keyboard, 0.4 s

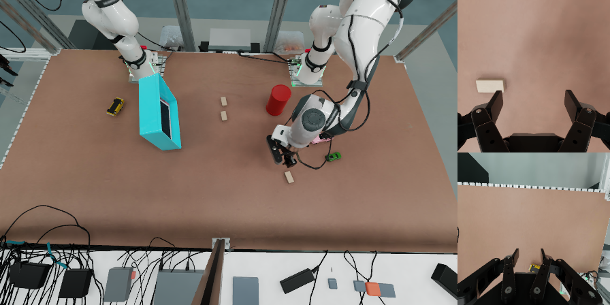R -941 630 545, 0 100 0, -1 0 100, 55. L 259 812 256, 1 100 -1, -29 1 96, 80. Camera 931, 1 95 32, 100 -1 0

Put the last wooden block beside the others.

R> x1 L> d30 f18 s31 q1 x1
